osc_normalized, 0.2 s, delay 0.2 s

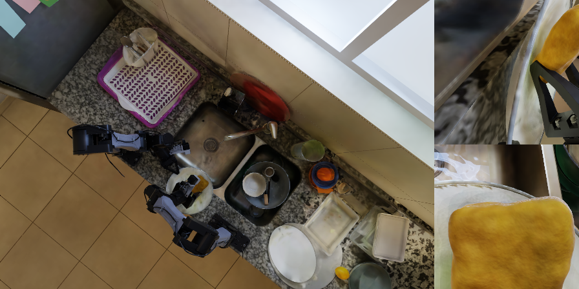R 64 -74 182, 58 -32 -75, -10 -94 32, 49. L 74 42 181, -28 -85 -45, -11 -43 89, 4. Camera 208 -82 1473, 6 4 -100, 62 -79 0

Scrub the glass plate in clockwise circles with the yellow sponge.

[-0.111, -0.032, -0.010, -0.005, 0.069, -0.007, 0.78, 0.000, -0.002, 0.001, -0.005, 0.001, -0.001, 1.00]
